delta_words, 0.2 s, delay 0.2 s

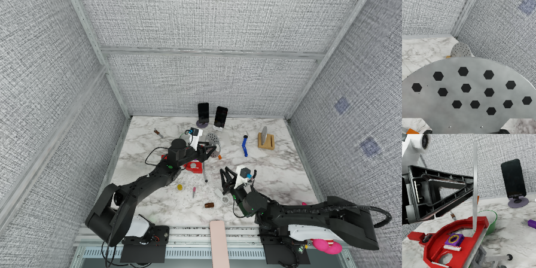R 119 669 320, -45 0 89, 84 34 43, 23. L 59 642 433, 83 16 54, 54 -47 -70, 47. Camera 882, 2 79 62, 100 -2 0

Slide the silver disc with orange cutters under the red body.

R left 20 away 37 tipaway 0 close 1 L right 0 close 45
